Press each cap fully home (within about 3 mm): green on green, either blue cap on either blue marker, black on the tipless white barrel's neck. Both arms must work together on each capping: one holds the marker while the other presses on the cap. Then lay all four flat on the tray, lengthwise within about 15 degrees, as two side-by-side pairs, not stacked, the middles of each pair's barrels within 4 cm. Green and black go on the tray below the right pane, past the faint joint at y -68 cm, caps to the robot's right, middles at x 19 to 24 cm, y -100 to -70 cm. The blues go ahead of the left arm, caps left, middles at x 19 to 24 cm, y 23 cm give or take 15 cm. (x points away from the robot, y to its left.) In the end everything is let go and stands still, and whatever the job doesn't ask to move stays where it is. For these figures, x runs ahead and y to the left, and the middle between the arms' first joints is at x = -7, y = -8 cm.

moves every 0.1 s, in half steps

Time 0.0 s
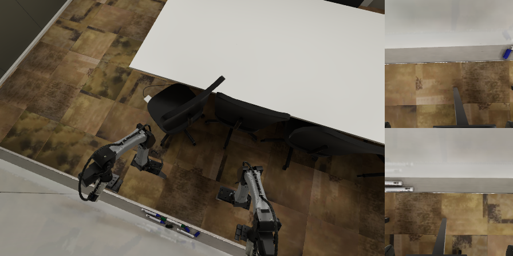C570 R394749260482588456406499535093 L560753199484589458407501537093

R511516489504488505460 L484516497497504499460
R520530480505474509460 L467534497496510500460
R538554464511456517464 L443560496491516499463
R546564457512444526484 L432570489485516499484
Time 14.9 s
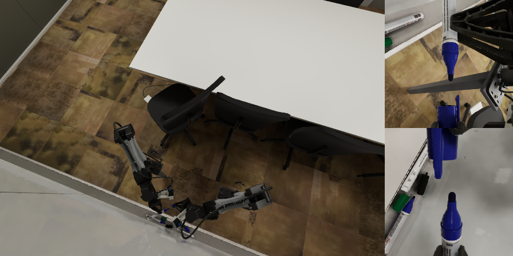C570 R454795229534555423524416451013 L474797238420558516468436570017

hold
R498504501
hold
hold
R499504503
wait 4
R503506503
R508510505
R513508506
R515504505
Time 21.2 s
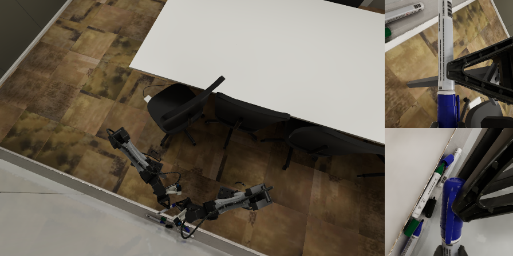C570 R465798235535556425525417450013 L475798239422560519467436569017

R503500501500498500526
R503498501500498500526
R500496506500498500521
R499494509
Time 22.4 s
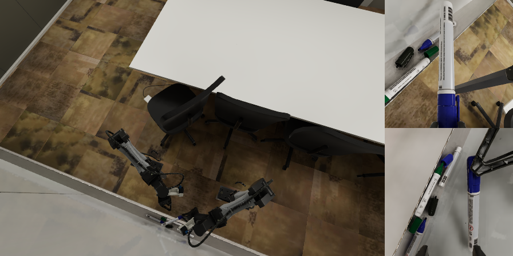C570 R467795234527566430518425436038 L487799221422563505473459587017

R510546458556554507500 L599552452443548489490
R512538457551558504500 L597548457443550491490
R514536456551560504500 L593544463443550491490
R509546460551562506500 L592542467444548493490
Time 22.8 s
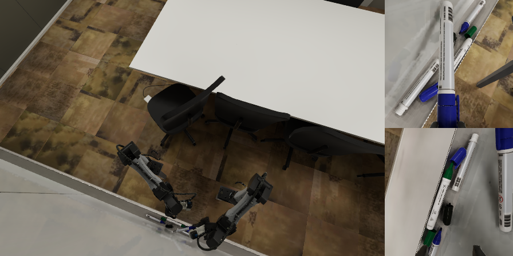C570 R474801223509583445500444417038 L501804207426567496484489598017

R503548467551560506500 L589538471444548493490
R498550471550560507500 L588536471445548495490
R493554475548556508500 L583534475447548494490
R493562481546552508500 L579536477449546494490
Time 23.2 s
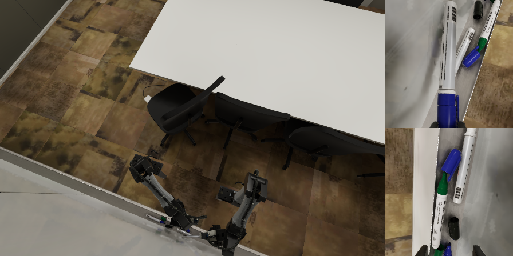C570 R479808213495592461476461411038 L516807195427567484498521598017

R483564496537538507500 L578536481449546496490
R475562507528524507500 L577532482447544496490
R472540517521512505500 L568534481450544497490
R478520515514506503500 L558536483451542499490
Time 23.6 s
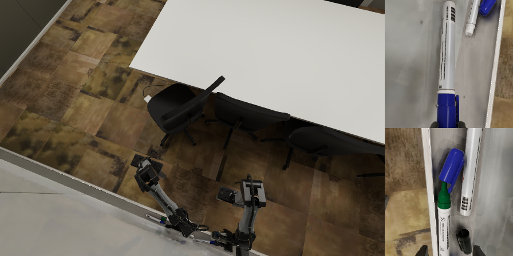C570 R478815211490595470466468412038 L531811186429566476513546588017

R482514515512504504500 L529544491467536504490
R482512515512502504500 L504544494477528507490
R482514515512502504500 L486526503488520509490
R482512515512502504500 L485512510495512510490
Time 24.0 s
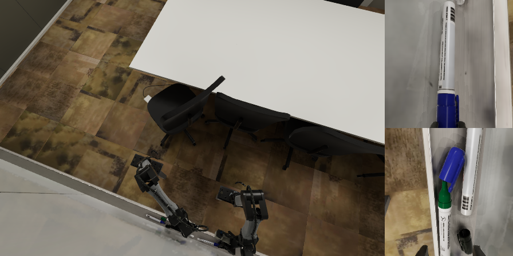C570 R478816211490595471465469412038 L535817182428565474523557578017

R484512515510502505500 L485504518502508512490
R490510512508500504500 L486506525507506512490
R495506508 L485508529511506511490
R497504503 L484510532513506512490
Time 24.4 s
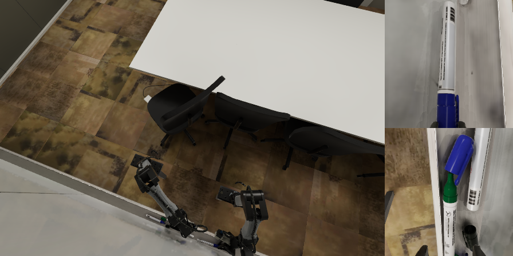C570 R476817213489596474465472411038 L535817181427563473524560576017

L490510529514504510490
L491506522511502507490
L495502515508500504490
L499502509
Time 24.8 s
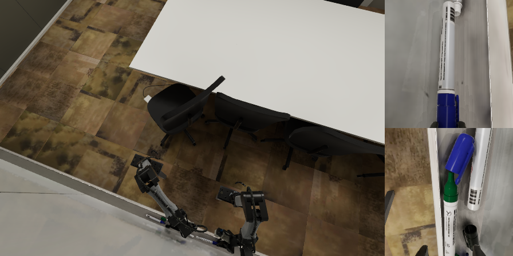C570 R476817213489596475465472411038 L533818184424561477523558578017

hold
hold
hold
hold
hold
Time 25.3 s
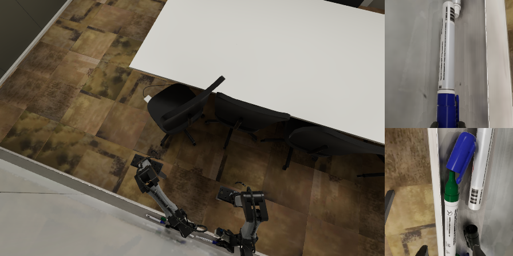C570 R476817213488596475465472411038 L533818185424561478523557579017

hold
R502506493497500499486 L498510494
R504514488497498499486 L497522493
R505524485497498499492 L499528492
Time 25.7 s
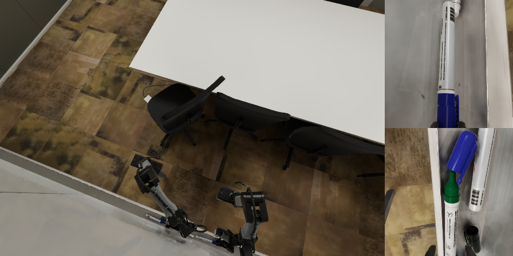C570 R476819212488596475465473410025 L533819185424561478522556580017

R505526485 L498530490
R504522488 L500520489
R505516490 L500518487
R505514490 L500518489
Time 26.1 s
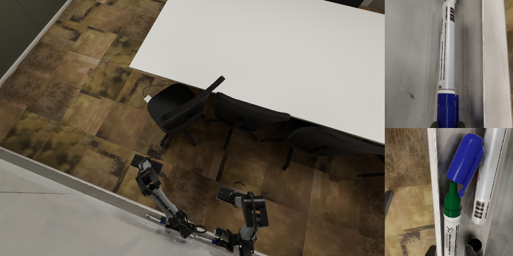C570 R476823211488596475466472410025 L533823184424561478522556580017

R504512492 L499520492
R504512492 L500520494
R502510495 L500520494
R504506494 L500518494
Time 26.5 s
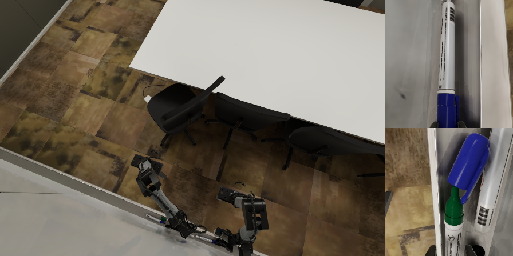C570 R476825211488596475466472410025 L533825184424561478522556580017

R502504495 L500512494
R504500494 L500508494
R503500497 L500506494
R503498497 L500506496
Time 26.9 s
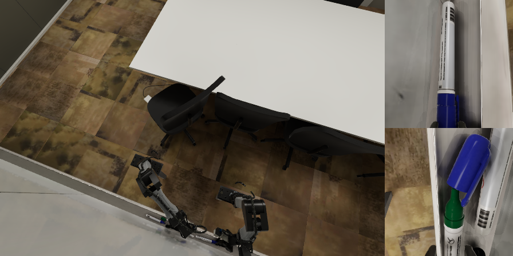C570 R476825211488596475466472410025 L533826184424561477522557579017

R503498497 L501506497
L501506497
L501506497
L502506499
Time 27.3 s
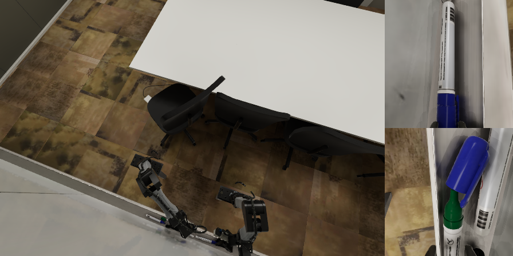C570 R476825211489596474466472410025 L533826184423560477522558579017

L503506501
L503506501
L503506501
L503506501
L504506500
L503506501
R492500495498502501500 L503500503
R483500489500506500500 L504496505
R478500487500506500500 L504494505501500497514
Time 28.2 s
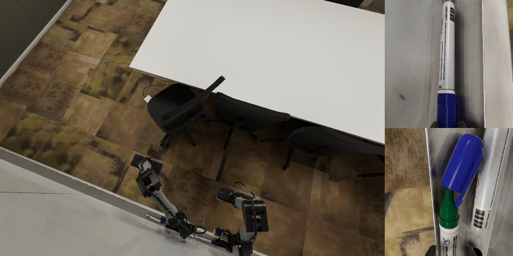C570 R475825210488596474464472411025 L532826183423560477522558578017

R478500487500506500500 L506494504499500498509
R489500493 L506492504501500497507
L506498511
R501502502 L508484516
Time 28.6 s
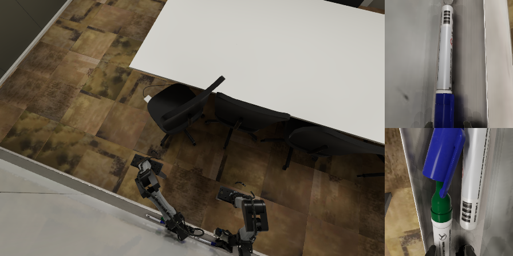C570 R473825208488596475462472412025 L533825183424560477523558578026

R500506504 L510472520
R500510504503500501500 L509456524
R498516507 L505440524
R498514507 L486434531497502497500
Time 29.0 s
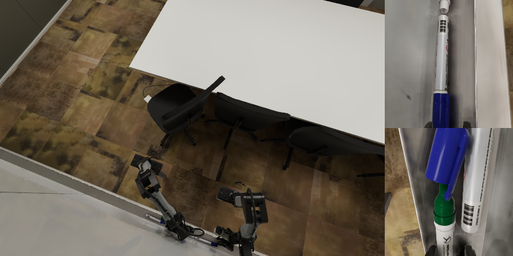C570 R473826208488596475462472412025 L534820187426563478524556579026

R498510507 L467432538498504490500
R500504504 L447448548501504485513
R498504507 L445470553504500483513
R498504507 L462490542508494486507
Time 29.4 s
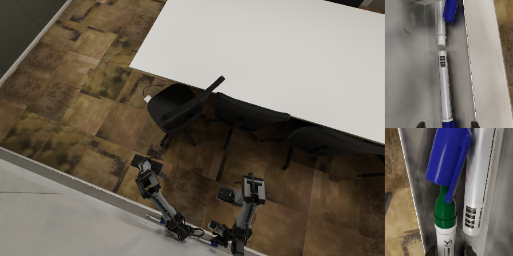C570 R473827208488596475463472412025 L526813193429568480534557575038

R498504507 L476498533508490488500
R500502504 L481498522505490490500
L479494518502492493500
L480492516499494496500
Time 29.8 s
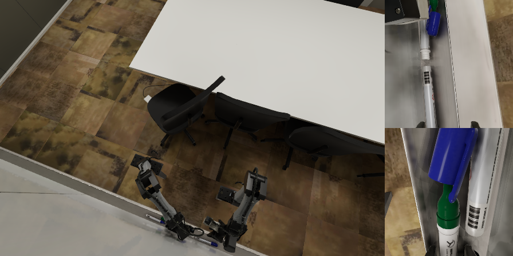C570 R472827209487596475463472411025 L522815200436575483539551577038

L486490507497492499500
L488488507496494501500
L486486503494494502500
L486484503493496505500
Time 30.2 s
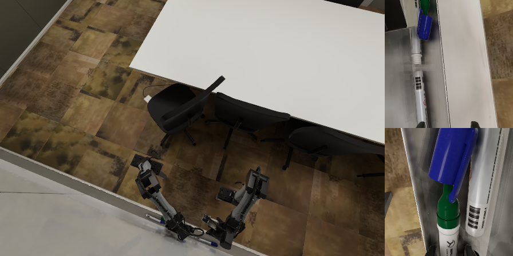C570 R472827209487596475463472411025 L520816203440578482540548578038

L484484504493496505500
L484484502491496505500
L485482499492498507500
L486480492493498509500
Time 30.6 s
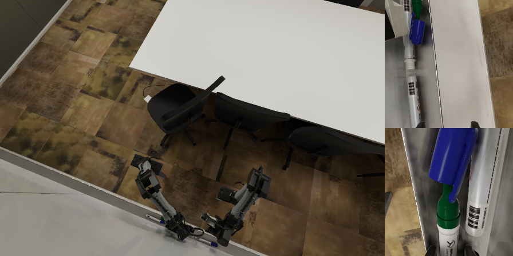C570 R472827209487596475463472411025 L519817205442579482541547578038

L489478489493498509500
L488478490493498509500
L488478490493500509500
L488478490493500511500
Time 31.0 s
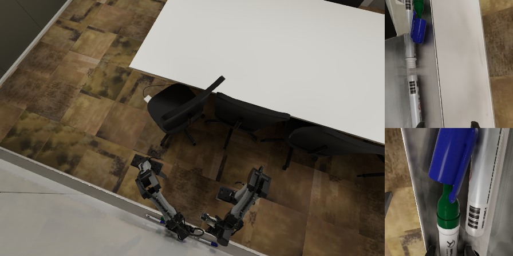C570 R472827209487596475463472411025 L519817205442579481539548578038

L488480492493500509500
L492484495495500508500
L493490498498502505500
L496496501
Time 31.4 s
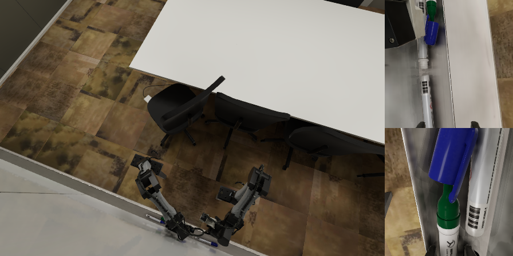C570 R472827209487596475463472411025 L518814203439576478537552577038

L497500503
hold
hold
hold
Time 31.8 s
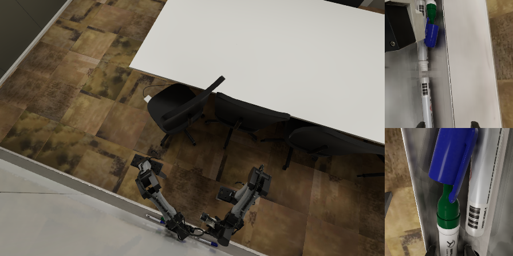C570 R472827209487596475463472411025 L518814204439576478538552577038

hold
hold
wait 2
R498508505503500501494
R497516510505500502494
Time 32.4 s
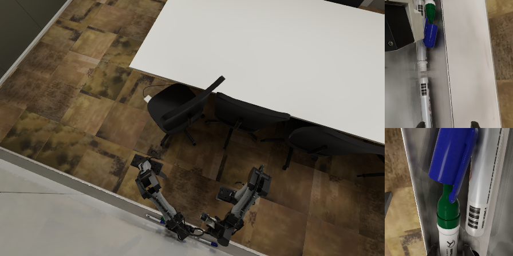C570 R472827209487596475463472411021 L518814204439576479538551577038

R497516510
R497516510
R495516508505500502481
R495516508505500502481
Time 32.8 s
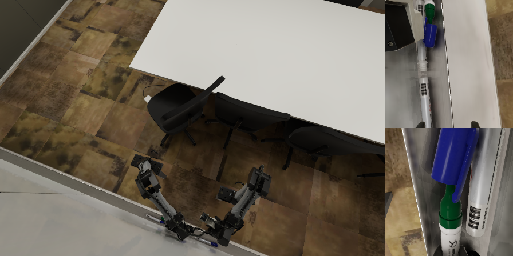C570 R472827209488596476463473411013 L518814204439576479538551577038

R496512506503500503488
R497508503501500502488
R498500501503500507488
R497492499504500511490
R497486499508500521490
R494482502511500528490
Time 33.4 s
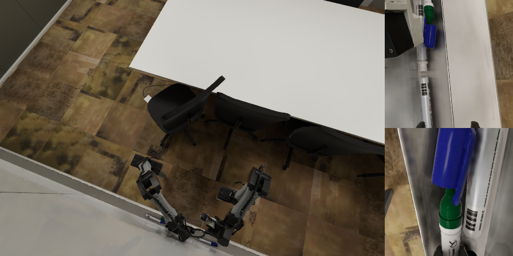C570 R473826208484596478463473411013 L518814204439576479538551577038

R488482509511500528490
R477486513510500526490
R461490521508500521490
R457490522504500516490
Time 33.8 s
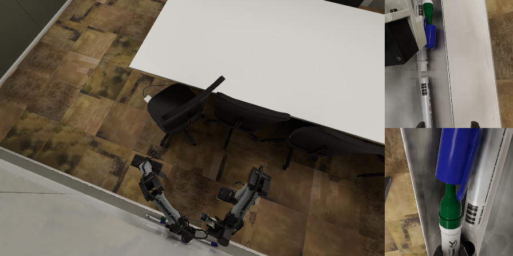C570 R472826209476595482466474410013 L518814204439576479538551577038

R454472526502500510490
R452446526500502504490
R451438540500510494490
R451434546498518484490
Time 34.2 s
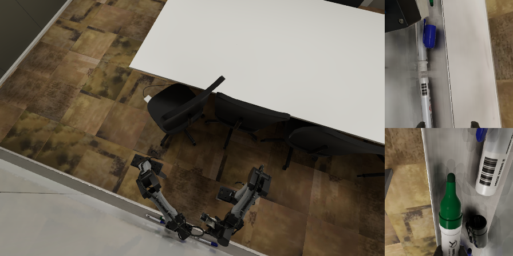C570 R467824213474595484465475410013 L518814204439576479538551577038

R450446559499526475490 L478496504502500495500
R455460562499532468490 L455492506503500490500
R456470566499538462490 L425488511504498483500
R456474564497542458490 L412488510504490477500
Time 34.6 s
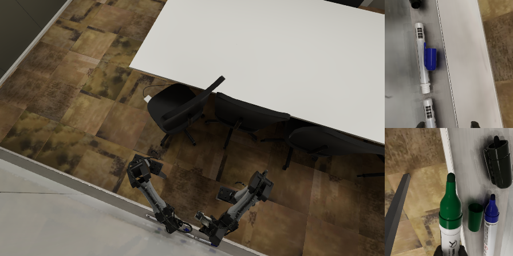C570 R455818226484598489447482417013 L508812207441579484546548575038

R452472565497546452490 L404490511501482474500
R451468563498546449490 L403492509498476473500
R442466569500550444490 L404496511496472474500
R438466573505552440490 L404498511495470474500
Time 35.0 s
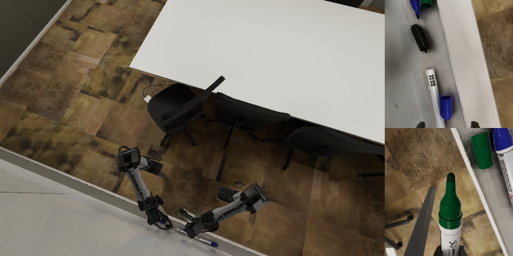C570 R442815238504600492424498435013 L488810211452586484551542575038

R437468571507550440490 L401500516492468473500
R444468568510544441490 L403502519488468474500
R453470563513536444490 L406504522487468477500
R459472560516530445490 L415508523485468478500
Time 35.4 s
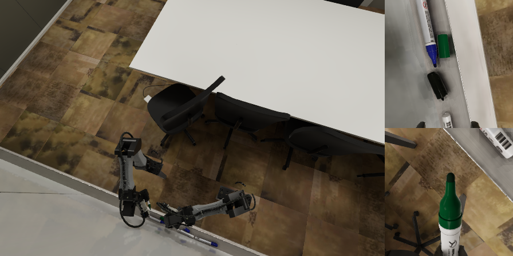C570 R428811247528596490410523463013 L467809218462590478550540577038

R463472556514526446490 L429518516484470480500
R468470557512522446490 L438528511485472482500
R480474550510516453490 L472542493488478485500
R489474540510510458490 L493552481489482489500
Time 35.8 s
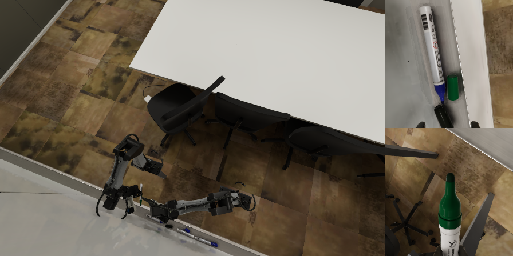C570 R418810254546588490412544483013 L454812222470591471547541579038

R504474522502502471490 L514540480492486490500
R512474510497496482490 L511524483493490494500
R515478505496494489490 L508514486495492498500
R514480503496496491490 L508510488495494498500
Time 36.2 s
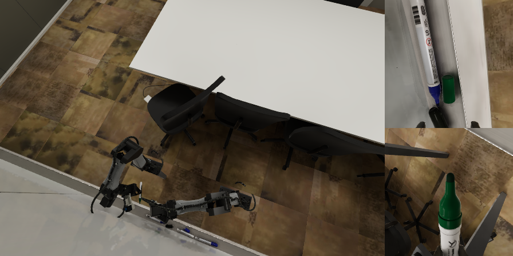C570 R418809256553585490415551484013 L455815221472591470546540579038

R511480502497496493490 L508510488495494498500
R509482501497498493490 L508510488495494498500
R507484502498498494490 L507510489495494498500
R505490502 L505512492
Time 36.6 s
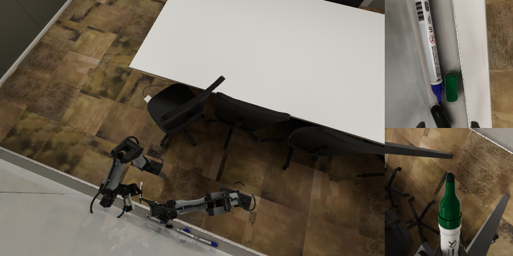C570 R419807256555583490417553483013 L455815220473591467545542579038

R503494501 L507510495
L506508498
hold
hold
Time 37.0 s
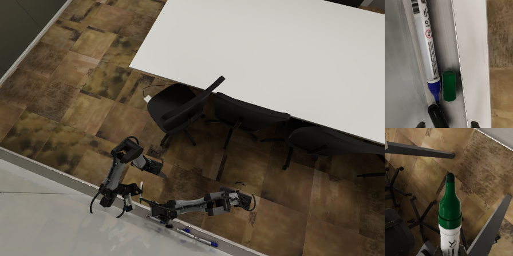C570 R420807256556582491418554483013 L456816220474591466544542579038

hold
hold
hold
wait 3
R490504502497506497490 L482504504495498498486
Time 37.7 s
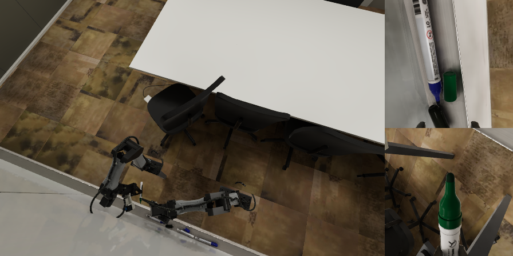C570 R420807256556582490418554483013 L456816220474591466544542579038

R482506503495512491490 L466508506492494495486
R479506506494512489490 L456510508487494494492
R489508506496506489490 L467504510490494495500
R494512507497504486490 L484506508492496496500
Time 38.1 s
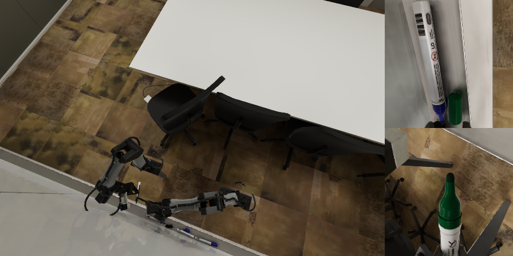C570 R415806256556581482417555487013 L450819220477590462543545579025

R496514506498506484490 L492506501495496498500
R494514507498508484490 L491510499
R500512506500504487490 L490506502
R508510505500500489490 L487504500
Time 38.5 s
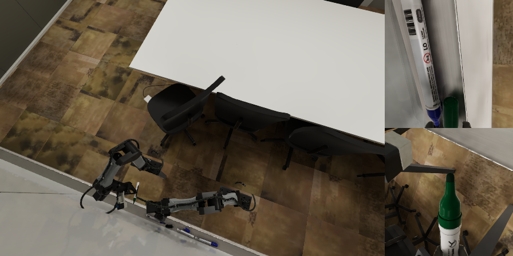C570 R412807255558578477419558489013 L451822219480590460542544579025

R513510506503498490490 L485504499
R512510508504498492490 L485502499
R512512508504498492490 L485504499
R512510508504498492490 L487504499
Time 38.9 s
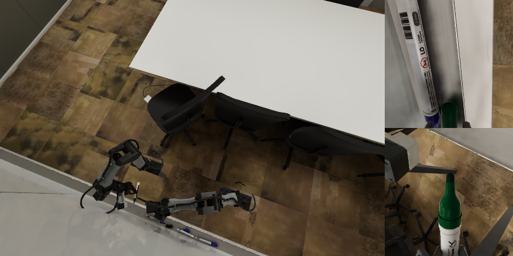C570 R413807256560577478420559488013 L450823219480589460542545579025

R509510507504500494490 L487502500
R506506504 L490502502
R503502503 L493500503
L493498503
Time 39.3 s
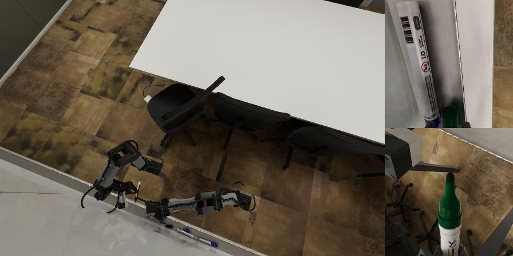C570 R414808256561576479421561489013 L449824219479589460542545579025

L493498503
L494498502
L494498500
L494496500
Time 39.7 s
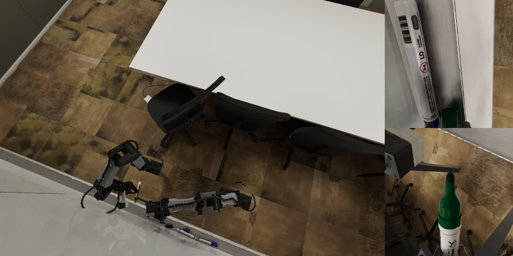C570 R414808256561576479421561489013 L449824219479589460542545579025

L494494500
L496496501
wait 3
L501500497
L501500491500498500500
L502500489
L502500489
L502500493
L502500493
L502504495
L504508494499498498500
L505514496500500496500
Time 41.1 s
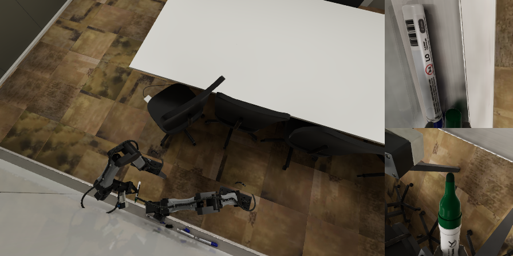C570 R414808257562576479421561489013 L449824219479589459541546579025

L505518496
L505514496
L503508497
L503508497
L503508497
L503508497
L503508497
L503508497
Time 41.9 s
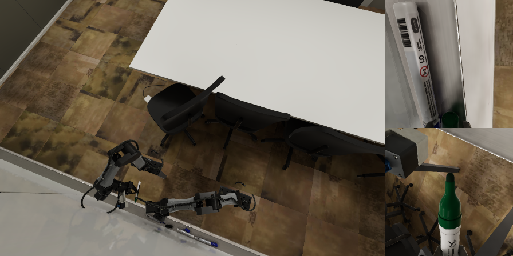C570 R414808256561576479421561489013 L449825219480589459542546579025

L503508497
L504508499
L506508500
L507506502
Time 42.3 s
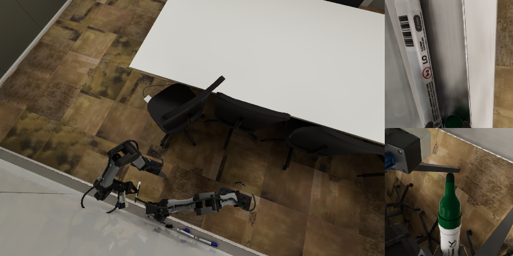C570 R414808256561576479421561489013 L449826218480589459541546579024

L505502507
L505500507
L505500507
L504500505
L506500504
L505500502
L505500502
L505500502
L505500502
L504500500
L504500500
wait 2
L508512505500500496495
L512524508502500493495
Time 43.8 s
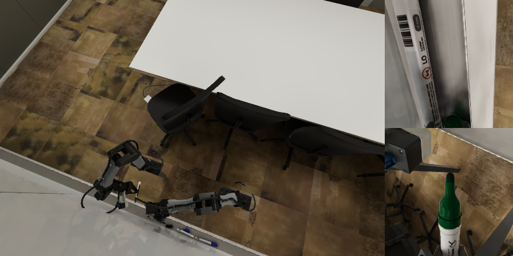C570 R414808256561576479421561489013 L449826217480589459542546579021

L513524506502500493500
L507520506
L507520506502500495480
L508520505502500495480
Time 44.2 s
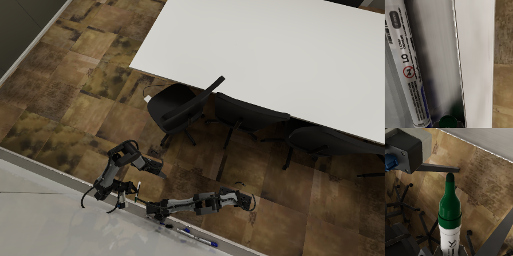C570 R414808256561576479421561489013 L450827218481589459542545579014

L501512504501498497487
L498506501500498500487
L498486505500498500487
L496466508
L500444517507488506490
L498422524512478515490
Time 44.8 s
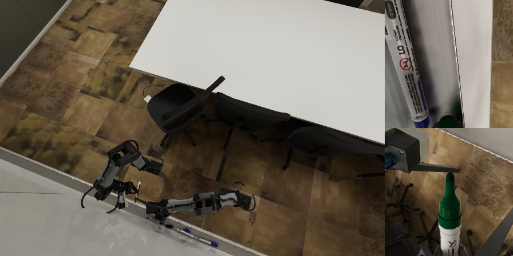C570 R414808256561576479421561489013 L452826218485590460542542580014

R521498505503500497490 L497418533523460528490
R545496511505500496490 L491420538532446539490
R579492524511502494490 L484426536535432547490
R605488529514502491490 L484436536537426548490
